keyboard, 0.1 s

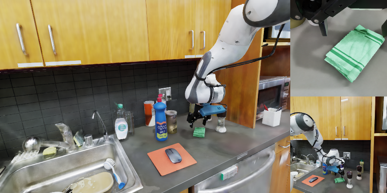R 301 394 825, -7 97 23, 97 0 25, 87. Camera 441, -2 21 98, 100 8 0

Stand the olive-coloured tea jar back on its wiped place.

> a7 r7 w3 i1 q6
